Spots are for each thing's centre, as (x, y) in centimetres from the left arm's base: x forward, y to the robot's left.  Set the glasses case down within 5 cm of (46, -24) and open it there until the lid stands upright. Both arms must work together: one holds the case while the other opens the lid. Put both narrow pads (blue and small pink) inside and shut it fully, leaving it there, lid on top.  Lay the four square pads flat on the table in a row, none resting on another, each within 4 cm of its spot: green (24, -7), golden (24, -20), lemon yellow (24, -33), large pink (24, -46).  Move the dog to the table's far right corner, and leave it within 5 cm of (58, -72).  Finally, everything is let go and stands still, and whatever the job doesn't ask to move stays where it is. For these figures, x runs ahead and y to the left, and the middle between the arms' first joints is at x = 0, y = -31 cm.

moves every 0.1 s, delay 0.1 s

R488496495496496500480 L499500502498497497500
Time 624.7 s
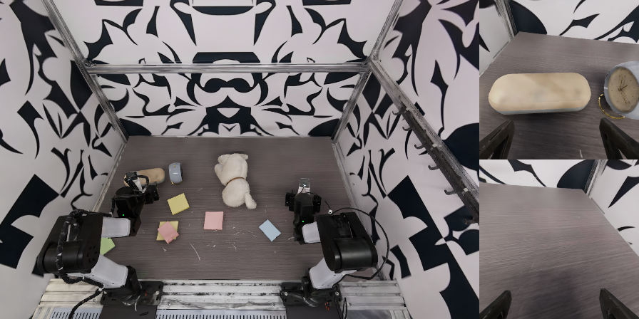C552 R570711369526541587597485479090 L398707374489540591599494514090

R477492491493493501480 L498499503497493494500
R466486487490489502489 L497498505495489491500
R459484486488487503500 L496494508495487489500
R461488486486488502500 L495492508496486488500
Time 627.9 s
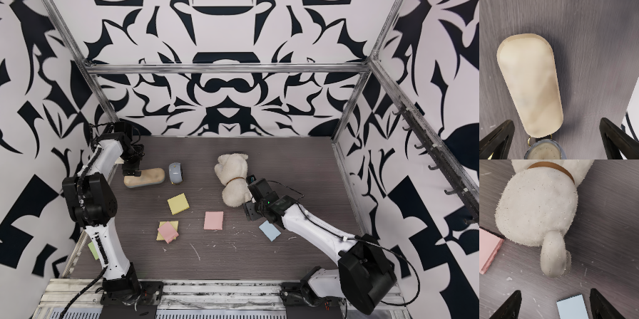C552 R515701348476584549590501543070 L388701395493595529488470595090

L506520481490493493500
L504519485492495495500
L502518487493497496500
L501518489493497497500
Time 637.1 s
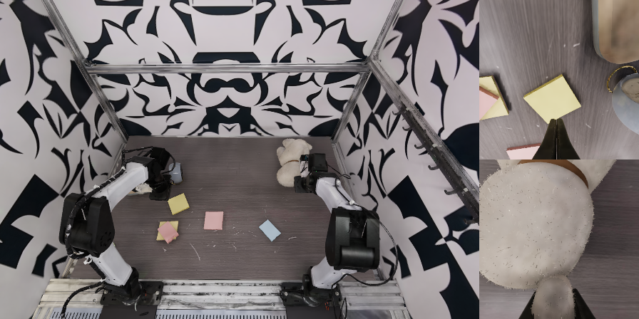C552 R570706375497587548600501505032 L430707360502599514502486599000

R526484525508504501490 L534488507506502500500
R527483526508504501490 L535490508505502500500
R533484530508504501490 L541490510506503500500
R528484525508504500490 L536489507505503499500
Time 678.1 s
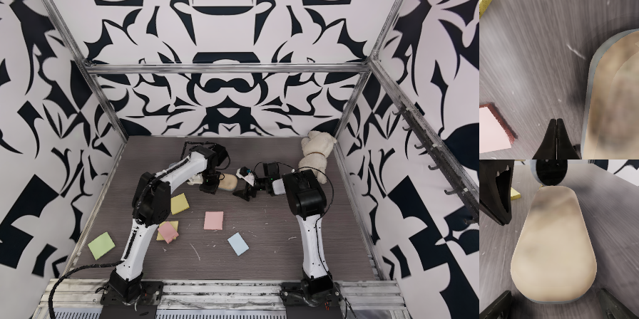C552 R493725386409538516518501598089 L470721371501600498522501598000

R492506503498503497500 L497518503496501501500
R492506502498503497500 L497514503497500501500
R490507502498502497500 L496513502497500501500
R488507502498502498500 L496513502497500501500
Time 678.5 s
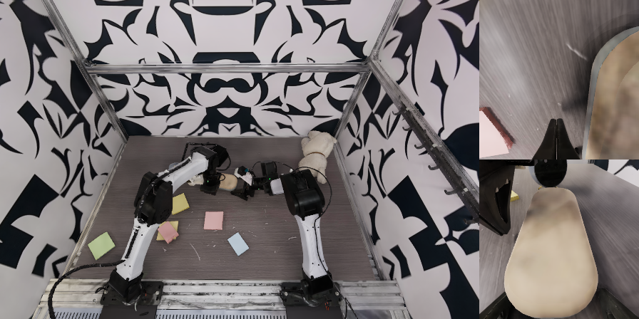C552 R491725387409539516518501598089 L471722372501600498522502598000

R490507501498502498500 L496513502497500501500
R494507500498503497500 L496513502497500501500
R497507500498503497500 L496513502497500501500
R498507500498503497500 L496513501497500501500
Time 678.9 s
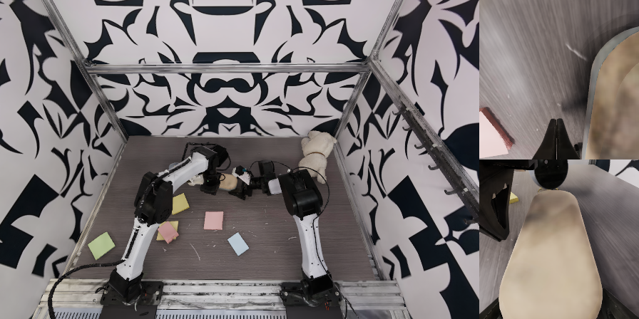C552 R489725387409538516518501598089 L470723372501600497522503598000

R498507500498503497500 L497509500
R498507500498503497460 L499504500
R498507500498503497460
R498507500498502497460
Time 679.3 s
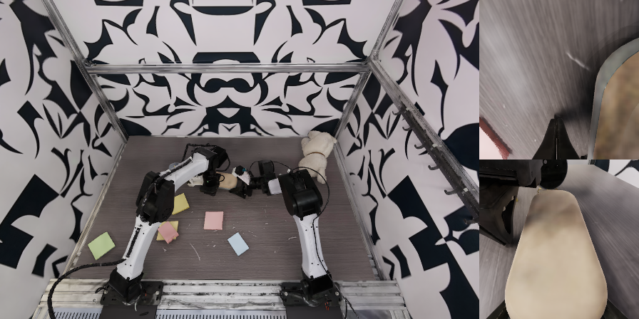C552 R489725387409538516518501598074 L470725372501600496522504598000

R498507500498502497460
R498507500498502497460
R498507500498502497490
R498507500498502497490
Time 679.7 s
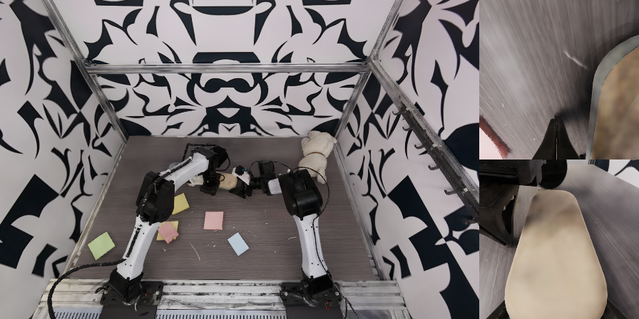C552 R489725387409538516518501598074 L470725372501600496522504597000

R498507500498502497490
R498507500498502497490
R499507499498502498490
R500507499498502498490
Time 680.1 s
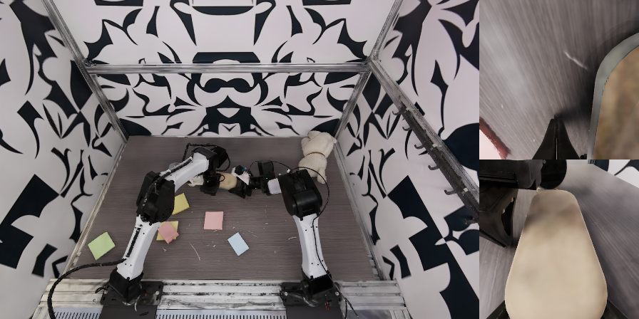C552 R489725387409539517518501598074 L470725372501600495522504597000

R500506498
R501506498
R501506498
R501506498
R501506498
R501506498
R501506498
R501504499499500499490 L502500506503500500500
R500501500500500500490 L503500513506500499500
L505500520509500498500
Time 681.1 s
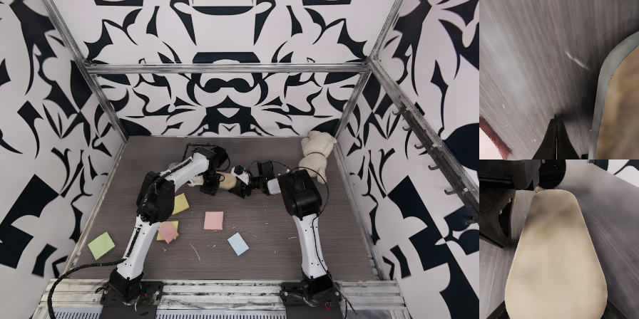C552 R488725387410539517519501598074 L470725372501600495522504597000

L506501526512500498500
L506501531513500498500
L505500533514500498500
L505500533515500498500
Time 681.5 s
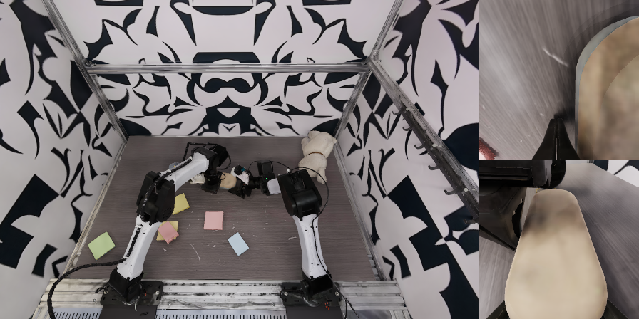C552 R488725387410539517519501598074 L472725377503600503522497597000

L505500534515500498500
L504500532514500498500
L504500531514500498500
L504500530514500498500
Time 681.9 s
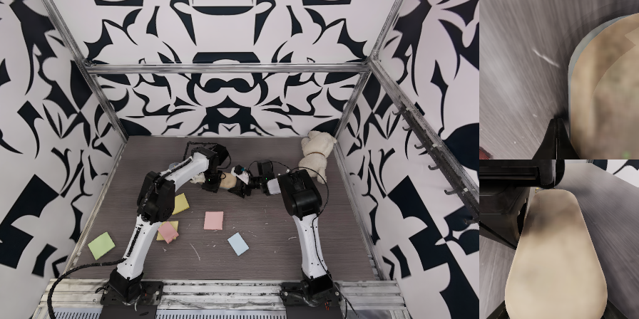C552 R488725388410539518520501598074 L472725378503600503522496597000

L504500530514500498500
L505491532514500498500
L505482533515500498500
L506473535515500498500
R500502498 L506465535515499497500
R500502497 L506461536516500497500
R500502497 L506463536516500497500
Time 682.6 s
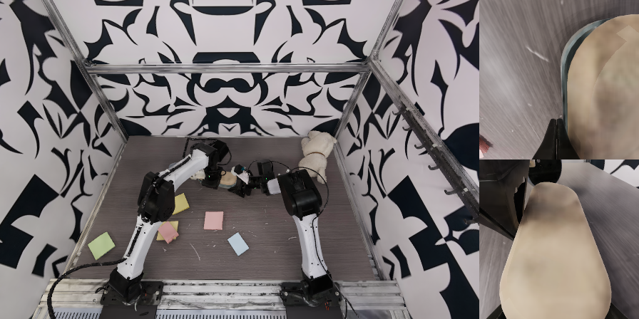C552 R489725389410539519521501598074 L472718381504600507522492597000

R500502496 L506466537518500497500
R500501496 L506470536518500497500
R500501496 L504476531516500498500
R500502496 L504475529516499498500
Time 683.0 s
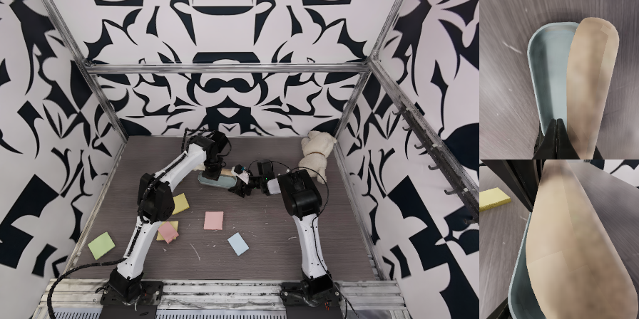C552 R489725389410539519521501598074 L474710388507598518522481596000

R500502496 L504479528518499497500
R500501496 L503483525518499497500
R500501496 L503486523520499496500
R500502496 L505479525523500495500
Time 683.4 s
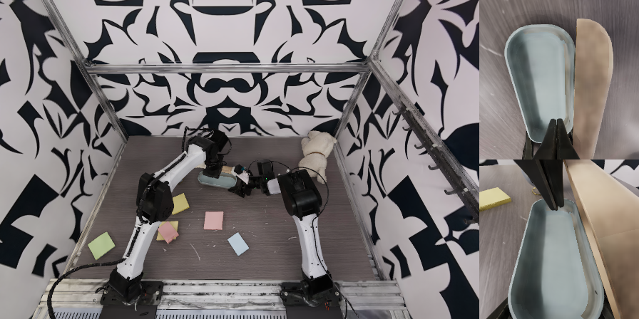C552 R489725389410539519521500598074 L475711391508597525522474594000

R500502496 L507474529526500494500
R500502496 L510471534528500493500
R500501497 L511473534525500493500
R500502496 L510475532521500494500
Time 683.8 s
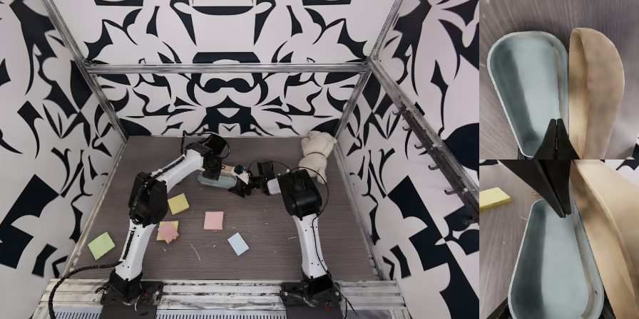C552 R489725389410539519521500598074 L474713395510592538521461590000

R500501496 L509475529518500495500
R500501497 L508476525516500496500
R500502496 L506480522513499497500
R500502497 L505484520512499498500
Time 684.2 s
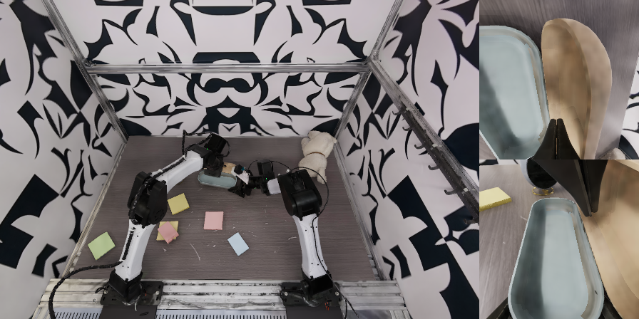C552 R489725389410539519521500598074 L477711400513588546520452586000

R500502497 L504486519511499498500
R500502496 L504487518510499498500
R500501496 L503488515509499498500
R500501496 L502489514508499499500
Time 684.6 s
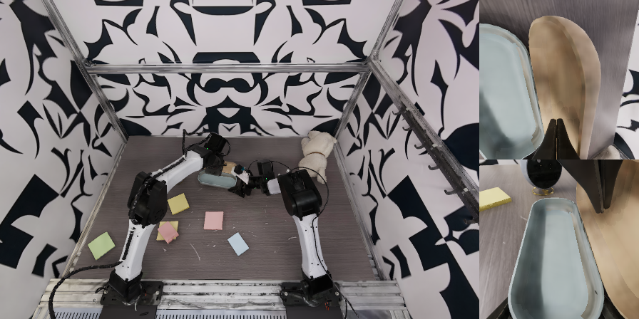C552 R489725389410539519521500598074 L477710402514586548519450584000

R500502496 L502490513508499499500
R500501497 L501490513508499499500
R500502496 L502490512508499499500
R500502496 L501491512507499499500
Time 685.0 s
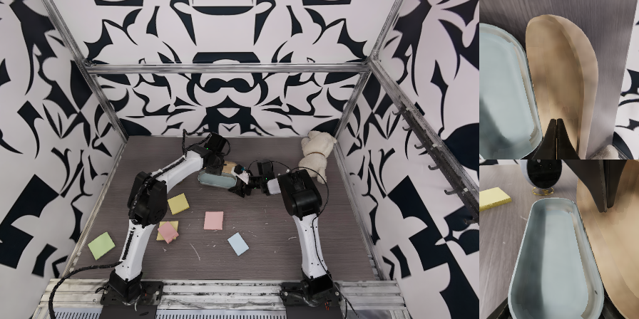C552 R489725389410539519521500598074 L477710402514586549519449584000

R500502496 L501491511507499499500
R500502497 L501491511507499499500
R500501497 L501491511507499499500
R500502496 L501491511507499499500
R500502497 L501491510507499500500
R500501497 L500491510506499500500
R500501497 L500493509506499500500
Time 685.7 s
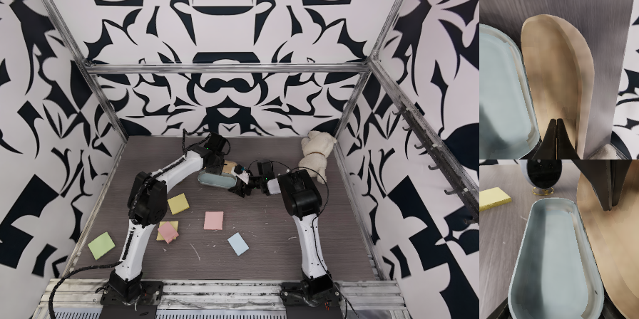C552 R489725389410539519521500598074 L477709403514585551519448583000

R500502497 L501493508505499499500
R500502496 L501493507505499499500
R500501497 L501493507505499499500
R500501497 L501494507504500499500
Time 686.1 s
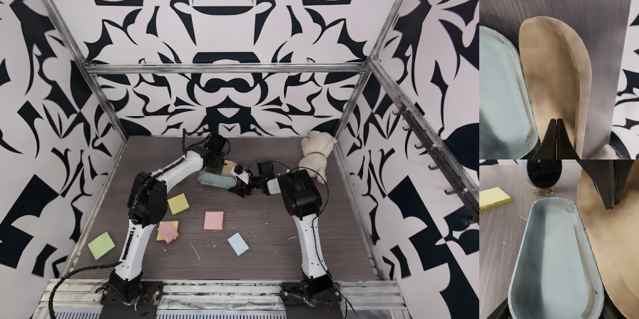C552 R489725389410539519521500598074 L478709404514585551519447583000

R500502497 L500494507504500499500
R500502496 L501494506504499499500
R500501497 L501494506504499499500
R500501497 L501494506504499499500
R500502497 L501494506504499499500
R500502497 L501494506504499499500
R500501497 L501494506504499499500
R500502496 L501494506504499499500
R500501497 L500495504503500500500
R500502496 L500497502
R500502497 L500497501
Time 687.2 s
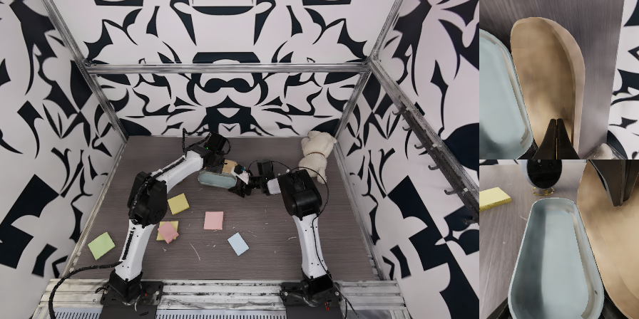C552 R489725389410539519521500598074 L478708405515583553518445581000

R500502497 L500497501
R500502496 L499498501
R500501497 L500498500
R500501496 L500498500
R500502496 L500498500
R500502497 L500498500
R500501497 L500498500
R500502497 L499498500
R500501497 L499498500
R500498498 L495497485496500501500
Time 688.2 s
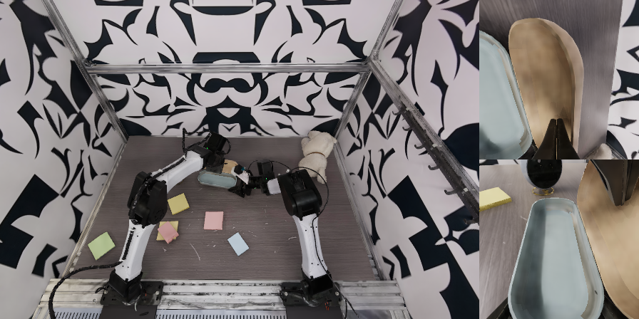C552 R489725389410539519521500598074 L478708405514583554519444581000

R500495500500500500490 L490495471491500502500
R500496500 L485493458488501503540
R500496500 L484483452487502503540
R500496500 L485478450487503502540
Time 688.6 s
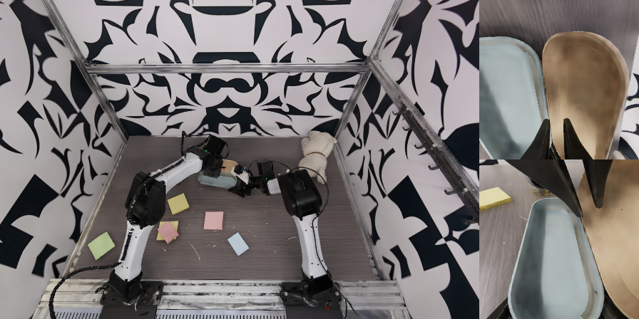C552 R489725389410539519521500598074 L473711397510589545521454586039

R500496500 L490481460489503501540
R500496500 L488489462494510503540
R500496500 L486494462498517505524
R500496500 L484494462501523506508
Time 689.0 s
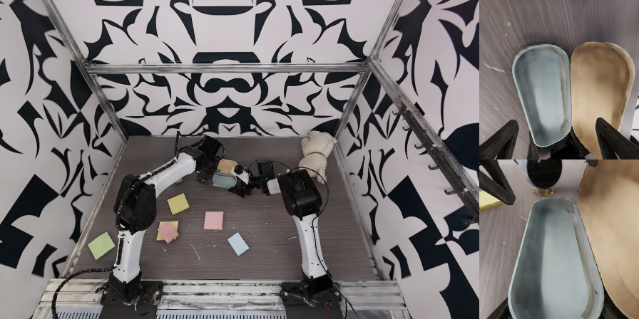C552 R489725389410539519521500598074 L467709385507592538529462588087

R500495500 L488486470506527505500
R500495500 L492482477510529504500
R500496500 L492484479510529504500
R500496500 L491486479510529505500
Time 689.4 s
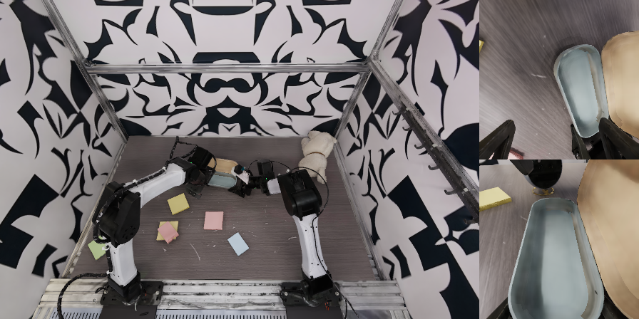C552 R489725389410539519521500598074 L462709375510592538550462578089

R500496500 L490487480510529505500
R500496500 L489488479510530505500
R500496500 L489487480510530505500
R500496500 L490487480510530505500
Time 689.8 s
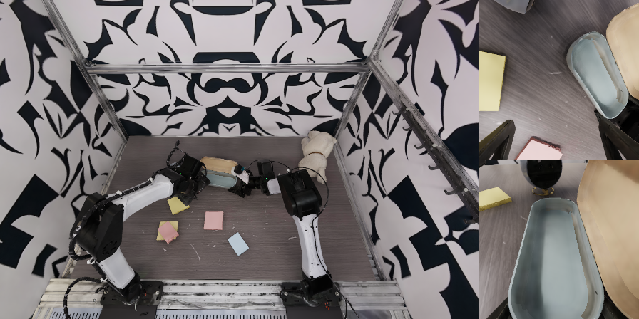C552 R489725389410539519521500598074 L455708366515590542573462556089

R500496500 L490488479510530505500
R500496500 L491489478510530505500
R500496500 L490490478510530505500
R500496501 L491490478510531505500
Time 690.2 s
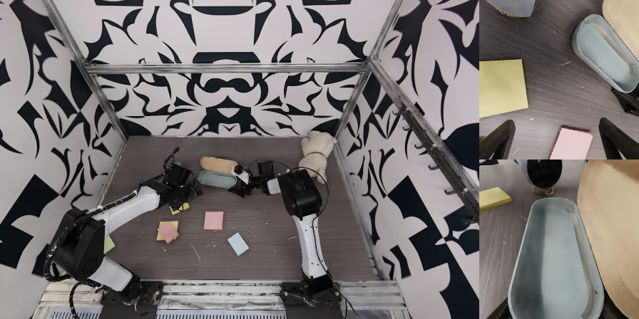C552 R489725388410540519521500598074 L449707358520588544588464532089

R500496501 L491490478510531505500
R499497501 L491491477510531506500
R499496501 L491492476510531506500
R499496501 L492492475509531506500
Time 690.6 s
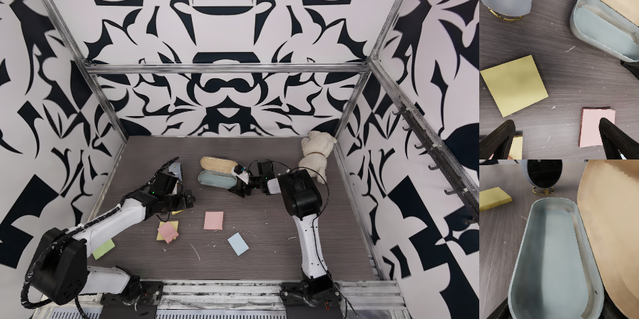C552 R489725388410540519521501598074 L443707350525586545595470505089

R500496501 L492493475509531506500
R499496501 L491494474508532506500
R499496501 L490496471507532506500
R500496501 L491497469506532507500
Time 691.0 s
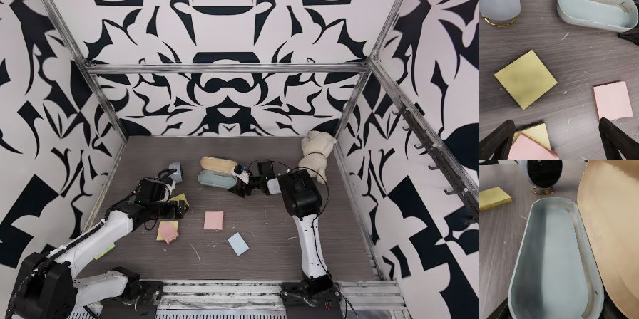C552 R489725388410540519521501598074 L437705344530584545595478478089

R499496501 L492498467506533507500
R499496501 L492498466506533506500
R499496501 L492499465506533506500
R499496501 L493501465506533506500
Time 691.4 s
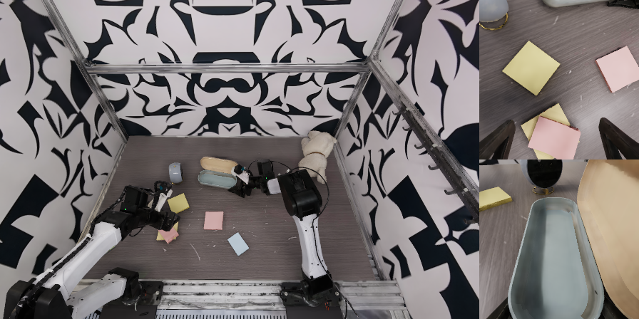C552 R489725388410540519521501598074 L431704336533584543588490453089

R499496501 L496502467505532505500
R500497501 L500503473503526503500
R500497501 L505507480501520500500
R500497501 L509509485500514498500
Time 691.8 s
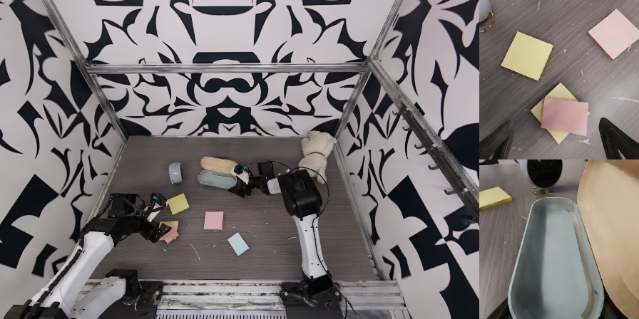C552 R489725388410540519521501598074 L427706330536585539575499434089

R500497501 L509510489500510497500
R500497501 L508508492500507496500
R499497501 L508505496501505496500
R499497501 L508503499502504495500
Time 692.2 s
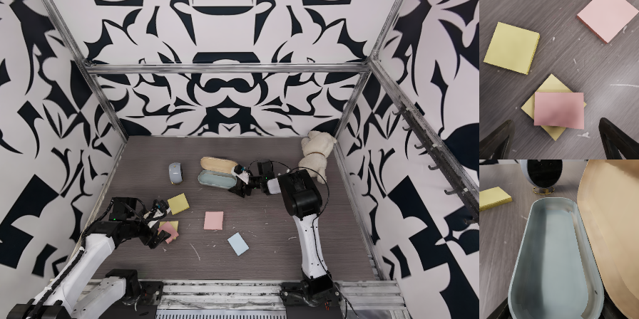C552 R489725388410540519521501598074 L427710327537586535571498430089

R499497501 L508503500502504495500
R500497501 L508503500502504495500
R499497501 L508501500502503495500
R499497501 L508498500502503495500
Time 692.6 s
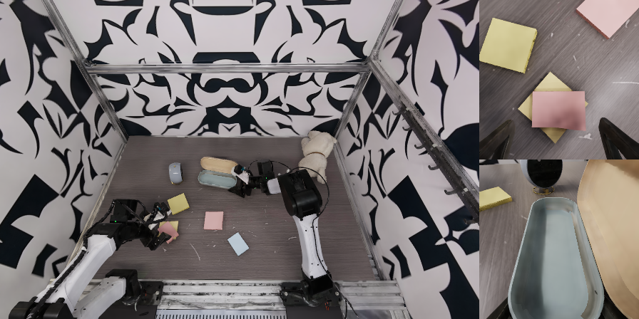C552 R489725388410540519521501598074 L427713326537586535570499429089

R500497501 L508496500502503495500
R500497501 L508495500502503495500
R499497501 L508495500501502495500
R499497501 L508495500501502495500
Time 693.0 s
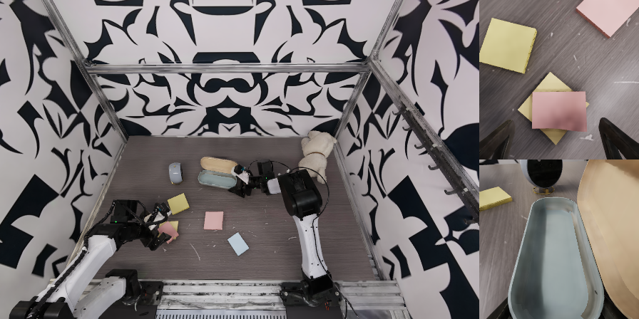C552 R489725388410540519521501598074 L427713326537586536570500428089

R499497501 L508495499501502494500
R500497501 L508495499501502494500
R500497501 L508495499501502495500
R499497501 L508496499501502495500
R499497501 L508496499501502495500
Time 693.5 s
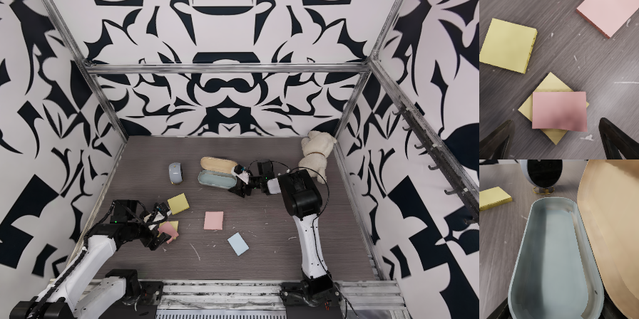C552 R489725388410540519521501598074 L427713327537585536570500428089

R499497501 L508496499501502495500
R500497501 L508495499501502495500
R500497501 L508495499501502495500
R499497501 L507496499501502495500
R499497501 L507496499500502496500
R499497501 L506496499500502496500
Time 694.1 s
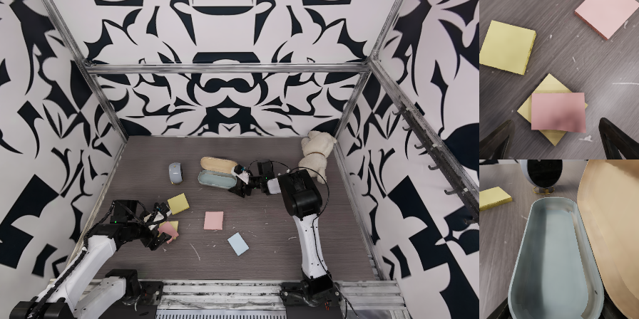C552 R489725388410540519521501598074 L428713327539585536569499428089

R500497501 L506496500500502496500
R499497501 L506496500500502496500
R500497501 L505496500500501497500
R500498501 L505496500501501497500
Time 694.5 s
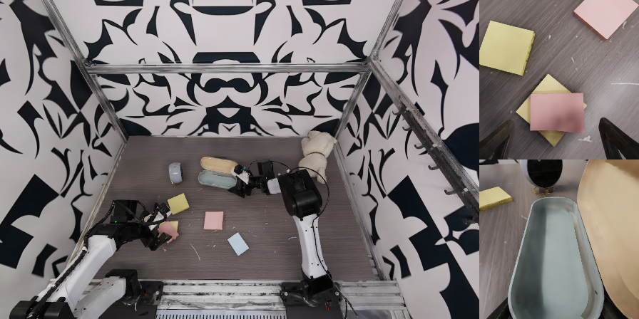C552 R489725388410540519521501598074 L428713326539585536569498428089

R500497501 L505496500501501497500
R500497501 L505496500501501497500
R500499501 L506505502501501497500
R500500501 L507513505501501497500
L507521505500501497500
L507520506500500497500
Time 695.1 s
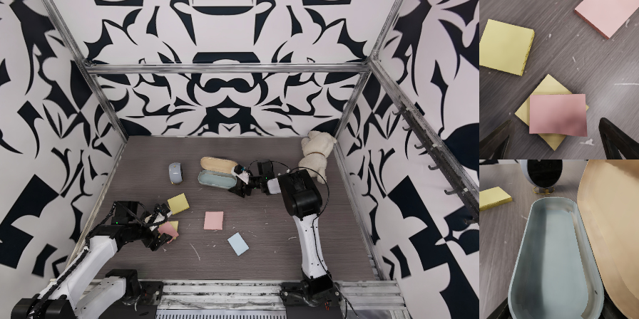C552 R489725388410540519521501598074 L428717327539585535569498428089

L507513507502500497500
L507508508504500497500
L505507507503500497500
L505506504
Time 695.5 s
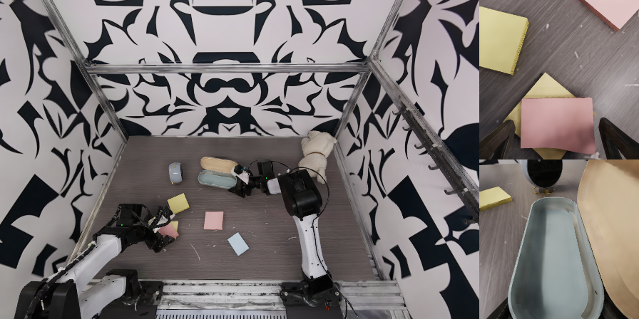C552 R489725388410540519521501598074 L429722327540585536569498428089

L505506503
L505505503
L504505501
L504503500
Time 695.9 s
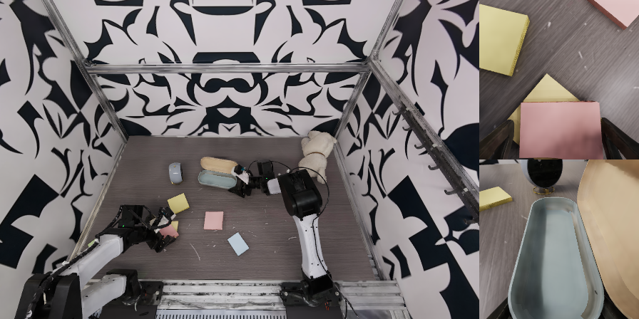C552 R489725388410540519521501598074 L429724329540584537569499428089

L504502498
L504503497498501498460
L504503497498500498460
L502503496498500499460
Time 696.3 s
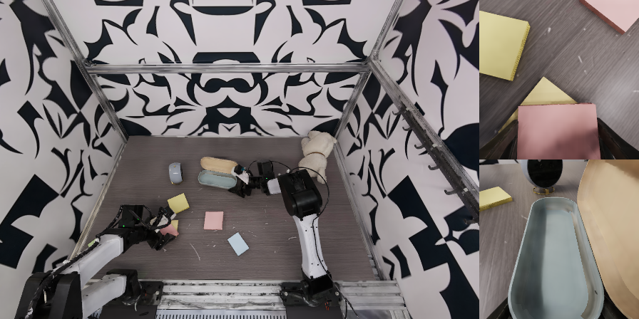C552 R489725388410540519521501598074 L429724329541583538569499428075

L502504496498500499460
L502503496498500499460
L502500496
L502497496
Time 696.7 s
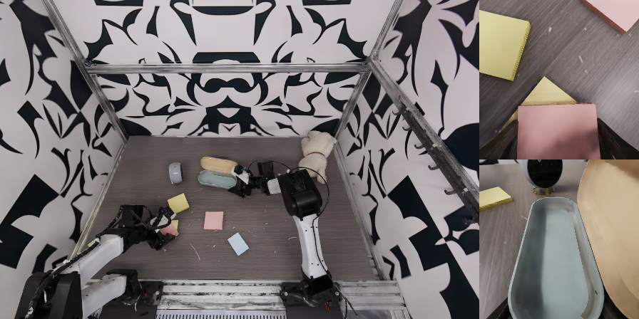C552 R489725388410540519521500598074 L429724329541583538569499428075

L502496496
L502496496
L502496498
L502496499
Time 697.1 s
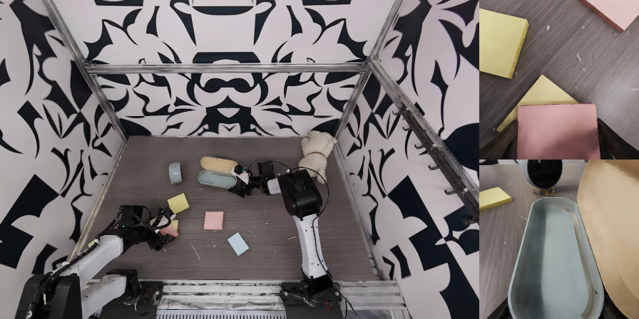C552 R489725388410540519521500598074 L429724328541583537569498428075

L502496500
L502496500
L502496500
L502496500
L502496500
L502496500
L502496501
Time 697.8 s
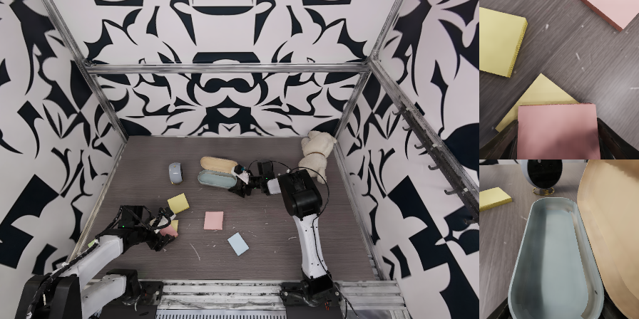C552 R489725388410540519521500598074 L429723328541584536569498428075

L502496502
L502497502
L502497502
L502497502
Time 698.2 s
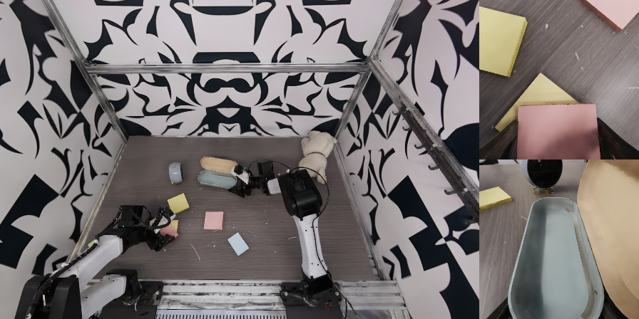C552 R489725388410540519521500598074 L429723328541584536569497428075

L502497502
L502497502
L502497503
L501497502
L501498502
L501498502
L501485502
L501473502
L508466513501497500490
L514469519499495500490
L515480519496493500490
